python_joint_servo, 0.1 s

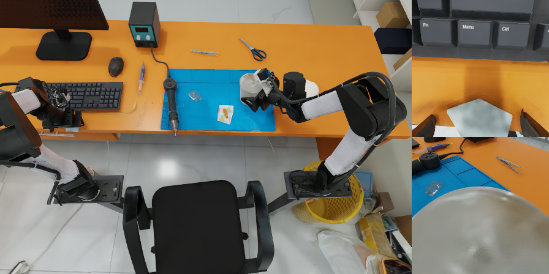R joints 21 101 33 39 -26 -13, 362 -181 64, 58 69 -43, 77 -64 -1, 91. L joints 27 90 45 -34 6 24, 257 518 14, 21 1 -98, 5 -100 0, 83. Camera -185 15 841, 42 -2 -91, -2 -100 1
right.servo_j([0.362, 1.771, 0.578, 0.687, -0.452, -0.228])
right.gripper.move(0.091)
left.servo_j([0.479, 1.572, 0.787, -0.597, 0.098, 0.425])
left.gripper.move(0.083)

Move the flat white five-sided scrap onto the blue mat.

right.servo_j([0.363, 1.772, 0.578, 0.687, -0.449, -0.226])
right.gripper.move(0.092)
left.servo_j([0.478, 1.566, 0.769, -0.598, 0.094, 0.425])
